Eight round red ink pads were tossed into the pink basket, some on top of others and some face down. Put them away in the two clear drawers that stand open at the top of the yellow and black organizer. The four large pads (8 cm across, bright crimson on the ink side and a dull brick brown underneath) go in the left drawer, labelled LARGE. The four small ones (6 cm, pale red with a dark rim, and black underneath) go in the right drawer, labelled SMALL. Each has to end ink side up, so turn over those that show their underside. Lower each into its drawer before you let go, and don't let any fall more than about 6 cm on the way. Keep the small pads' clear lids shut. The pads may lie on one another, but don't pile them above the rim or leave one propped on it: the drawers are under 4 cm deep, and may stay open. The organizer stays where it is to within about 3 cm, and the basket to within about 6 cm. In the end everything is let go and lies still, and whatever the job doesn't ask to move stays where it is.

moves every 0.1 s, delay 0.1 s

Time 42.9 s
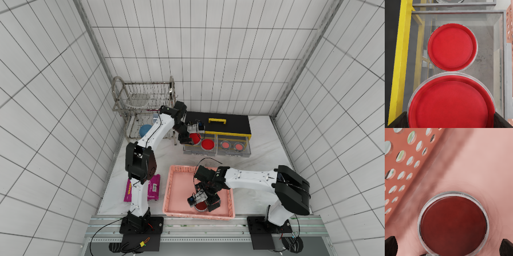C549 R513711305470593481450502587091 L503676378553584505497508400081

L499496500
L500498500
hold
hold
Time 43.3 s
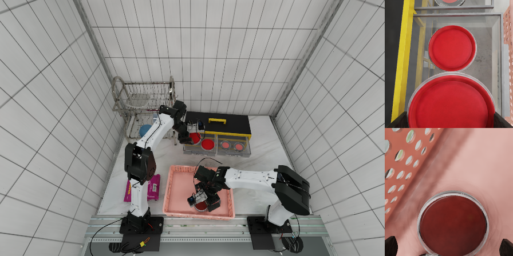C549 R513711305470594481450502587091 L503675378554584506497509400081

hold
R498502501 L499504500499501501490
R498505501 L499507499499503502490
R497513501 L497512498497506503490
R497519501 L496519497496507503490
R499523500 L494527497493507504490
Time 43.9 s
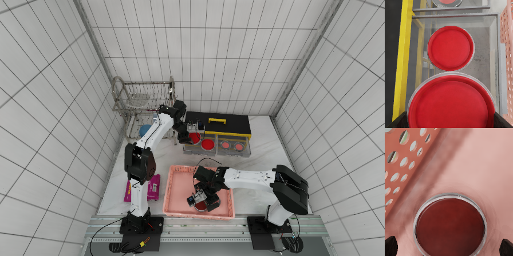C549 R512713306470593481450501587091 L502673378553584506493511401081

R502525499 L492536495490506504490
R502518499 L492537495490503504490
R501512499 L492534495490502503490
R500507499 L494531495491501503490
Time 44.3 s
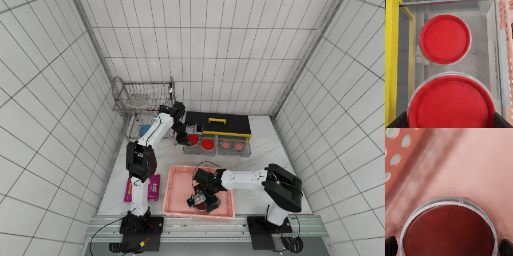C549 R512719306470594481450502587091 L500679377551586500490506401081

R501505499 L495530495491501503490
R501505499 L497529495491500503490
R502505499 L498528495491500503490
R503506498500499500482 L498527495492500503490
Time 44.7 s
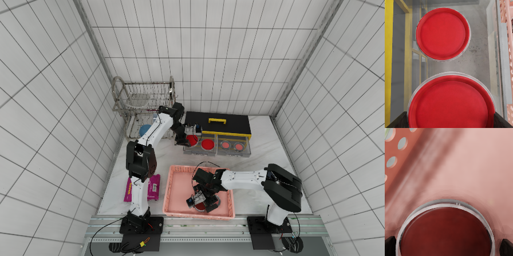C549 R512719306469593481450501587091 L499680377551586499490505401081

R503506498500499500482 L498527495492500503490
R502505500501499500490 L498528495492500503514
R502505502502500500493 L498528495492500503506
R502501502502500500493 L498526495492500503500
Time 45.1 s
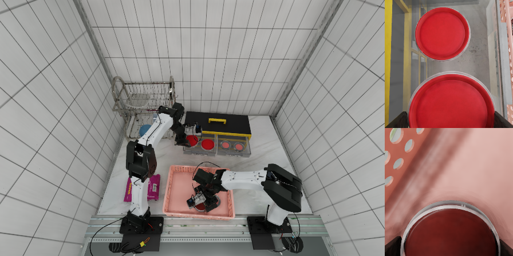C549 R512719305469593479450503586081 L499683377550586496490501401089

R502496502502500500493 L499514498496500501500
R502485503 L500499500
R502474503502502502490 L501492501501501500500
R502459506503507507490 L502482502504500499500
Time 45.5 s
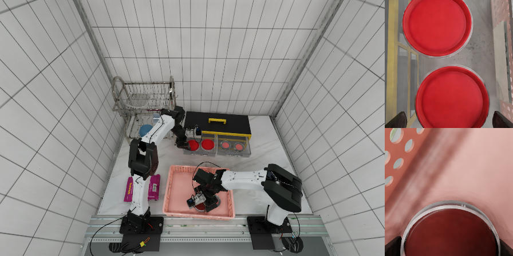C549 R513718305470593480450503587081 L499687377550587493490498401086

R499445510503511514504 L504472503507500497500
R498439515503519523500 L506462500509494494500
R501443516501524528490 L507451497510488491500
R501446518498528534490 L509445488508478485500
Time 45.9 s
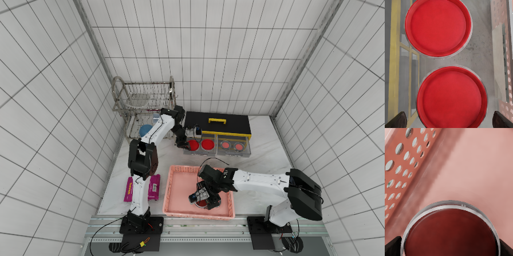C549 R514703307452587490463490593081 L499684376551586496494500400086

R494441520497529540504 L511444484505470480500
R489433523497528547500 L512453480498465474500
R486426524497526551490 L515458483493462470500
R487419525498522554490 L517460484489463466506
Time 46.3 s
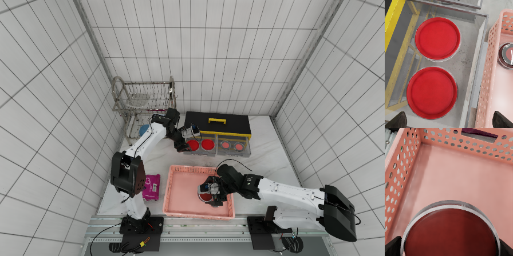C549 R516691312424564507497486599080 L498675366563577512525495403086

R489412526498519555504 L518458485487464463506
R495403527500514556500 L518454484486468461500
R501395526502511557490 L517451483484471460500
R506397522504506553490 L516449482482475459500
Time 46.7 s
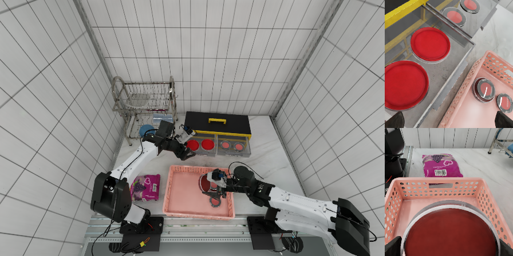C549 R515674320406526522522495597080 L501671356577560524552465422091

R510400516506502549504 L515448480480479458500
R511416510507500539500 L513449478479484459500
R511432505507499531490 L512449476478487459500
R510451500507498521490 L511449475477492460500
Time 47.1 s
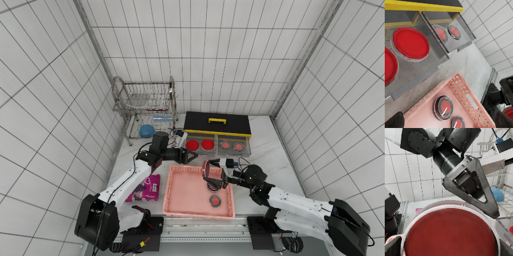C549 R516655325404491526526504597080 L503666347588538528547429448091

R508465499506499514504 L510450474476495460500
R507475499505500510500 L508450474475499462500
R506480499504501507490 L507451473474502463500
R506483500504501506490 L507450473476506466500
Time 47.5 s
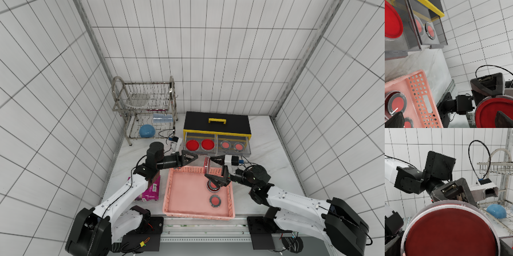C549 R516650325405483524524504597080 L505661339595516525522405478091

R506485500504501505504 L508451471477508468500
R505486500504501504500 L510453474482509473500
R504489500503501503490 L511456476487508477500
R502493500502501502490 L510460483495505483500
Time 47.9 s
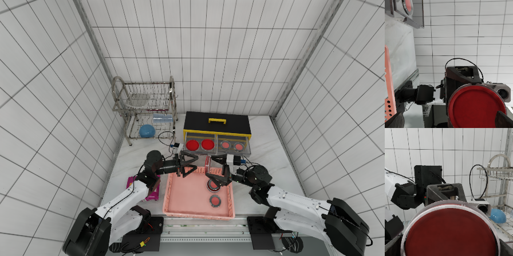C549 R517647325405479524524503597080 L509655331599499515498400505091

R501497501501500501504 L509467489499502487500
L505474496502499491500
R500501501500500500490 L502478500504497493500
L499480503505496494500
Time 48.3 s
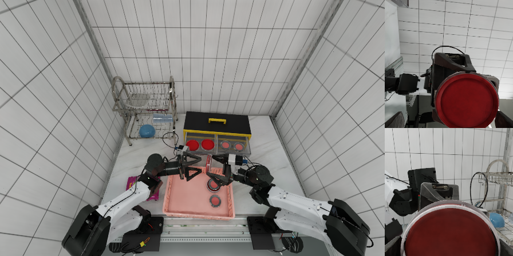C549 R518646325406477524524502597080 L512652327599494510493401512091

R499502500499500499504 L499480503506496494500
R499502500 L498480503506496494500
R499502500499500499490 L499480502506496494500
R499502501 L498482502506497495500
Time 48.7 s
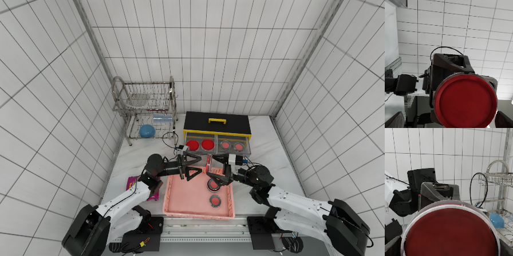C549 R518645325406477524524501597080 L512651328599493512491401511091

R499502501499500499504 L499485501505498496500
R499502501 L499488500504499497500
R499501500500500500490 L499492500502499498500
L500495500
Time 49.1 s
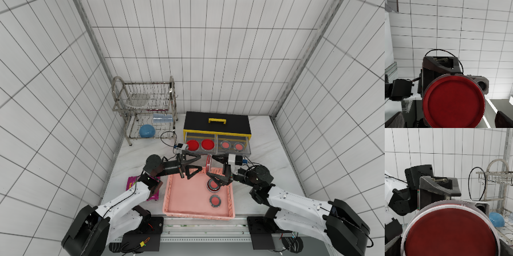C549 R518646325405478524524502597080 L512648328598489514488401507091

R500500501500501500504 L500497499
hold
R501499501500501500490
hold
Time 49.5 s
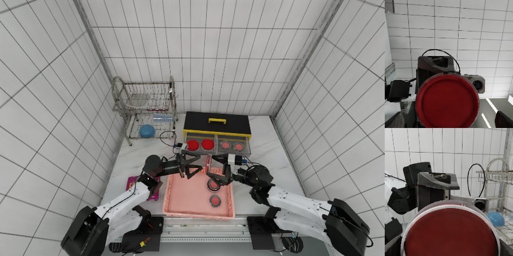C549 R518646325405478524524502597080 L512647328598488514487401506091

R501499501500501500504
hold
R501498500501500501490
R500498500
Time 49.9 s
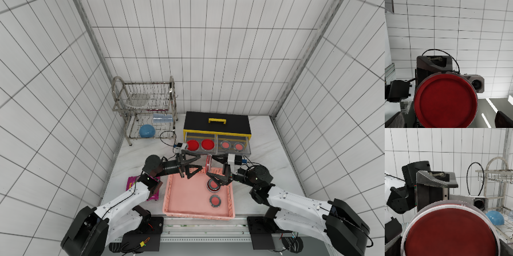C549 R518647325405479525525503597080 L512647328598488514487401506091

R500498499501500501504
R500498499
R500498500501500501490
hold
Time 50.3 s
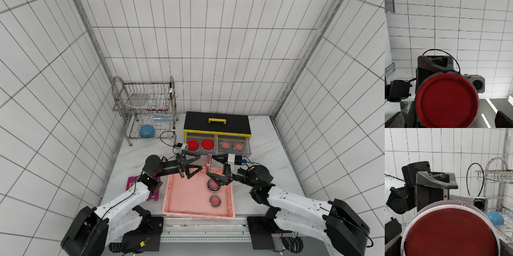C549 R518646325406478525525502597080 L512647328598488514487401506091

R500499500501500500504
hold
R500501500500500499490
hold
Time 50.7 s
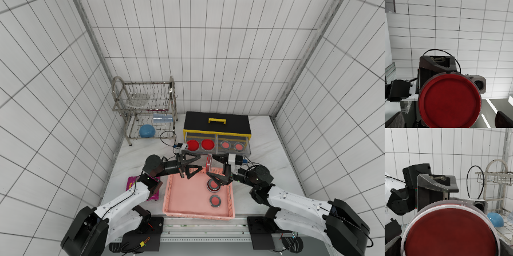C549 R518646325406477525525502597080 L512647328598489514488401507091

R499501500500500500504 L503499500
L507499499
R500501500500500500490 L513498498
L518499499
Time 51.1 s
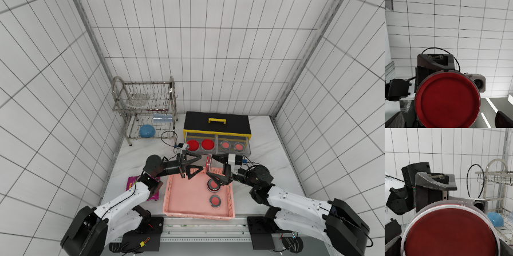C549 R518646325406478525525502597080 L513646326599488512487401507091

R500500500500500500504 L521501501
L521502502
R499501498500499500490 L517503501
R496501494499496499490 L516503496
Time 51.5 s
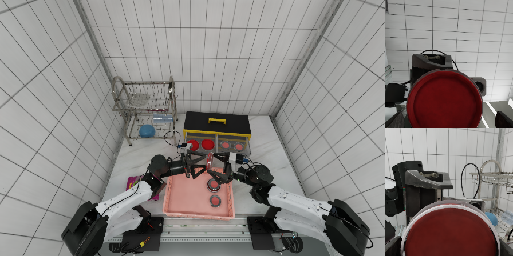C549 R519645328408476530530502595081 L518645328598487518486401506091

R494503490499495499504 L514505493501504502500
R493504488499493498500 L512505491500506502500
R492505487499492498490 L511506489500507502482
R492505487499492498490 L510506488500507502482
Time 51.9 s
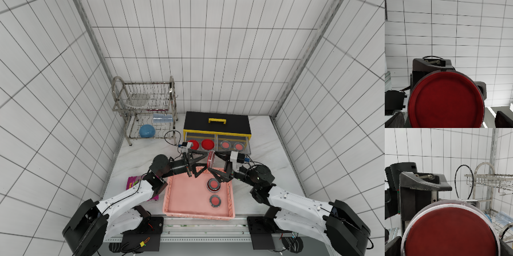C549 R520644329409475532533501595081 L519645329597488520486401505083

R491507487498492497504 L509504488500507501490
R491507487498492497500 L509504488500508501500
R491507487498492497490 L509505487500508502500
R491507487498492497490 L509505487500508502500
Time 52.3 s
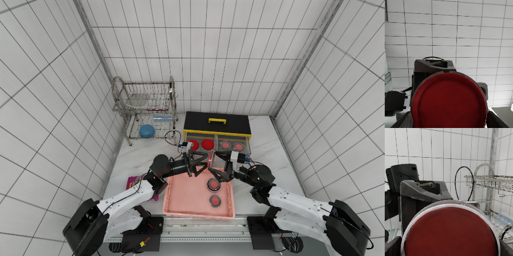C549 R520644329409475532533501594080 L519644330597487521486401504075

R491507487498492497504 L509505487499508502500
R491507487498492497500 L509505487499508502500
R491508487498492497490 L509505487500508502500
R491508487498492497490 L509505487499508502500
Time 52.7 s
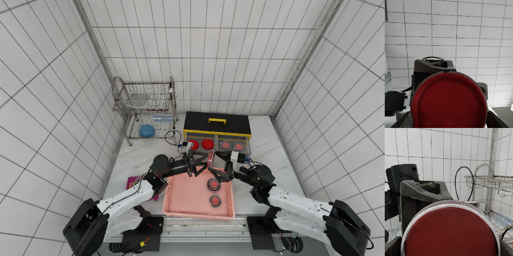C549 R520644329409475532533501594080 L519644330597487521486401504075

R491508487498492497504 L509505488499508502500
R491508487498492497500 L509506488499508502500
R491508487498492497490 L509506487499508502500
R491508487498492497490 L509505487499508502500
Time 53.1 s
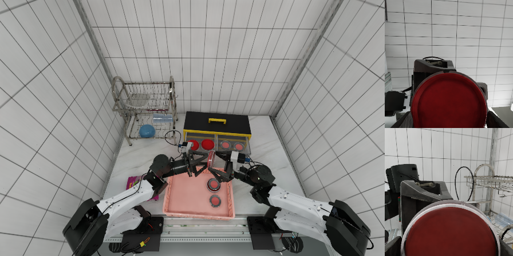C549 R520644329409475532533501594080 L519644330597487521486401504075

R491508487498492497504 L509506488499508502500
R491508487498492497500 L509506487499508502518
R491508487498492497490 L509506488499508502518
R491507487498492497490 L509506487499508502510
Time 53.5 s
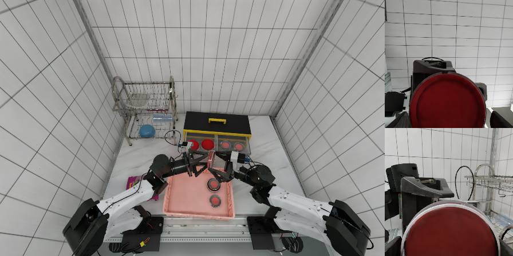C549 R520644329408475531532501595081 L519644330597487521485401504091

R491507488498492497504 L509508487499508502500
R491507488498492497500 L506508487499508502500
R492506488498492497490 L504509488499508502500
R491507488498492497490 L498510490499508502500
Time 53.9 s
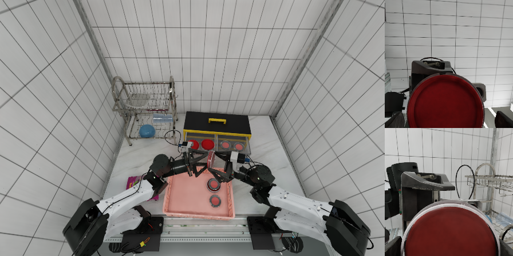C549 R520644329408475531532501595080 L519644330597487521485401504091

R491507488498492497504 L492511491499508502500
R492506489498493497500 L487511493499507502500
R493506491498494498490 L483511494499506502500
R497503496498497499490 L484510496499504501500
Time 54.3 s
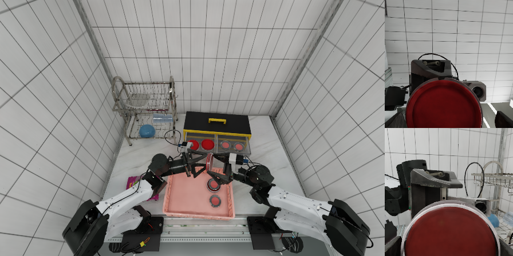C549 R518646325406478525525501597080 L516644329598487516486401505091

R499500500499499500504 L488511497499504501500
L493511496499504501500
R501498501500501501490 L496509496499503501500
R501498501 L498509496
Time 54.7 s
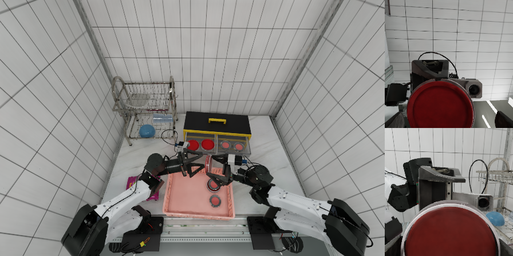C549 R518647325405478524524502597080 L514645329598488515487401505091

R501498501500501501504 L498508497
R501498501 L498508497
R501498501500501501490 L498508497
R501498501 L498507498
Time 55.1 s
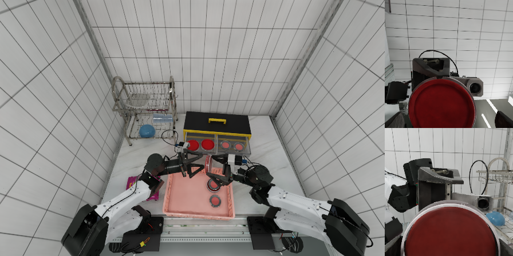C549 R518647325405478524524502597080 L514646328598489514488401507091

R501498501500501501504 L498503499
R501498501
R500498500501501500490
hold
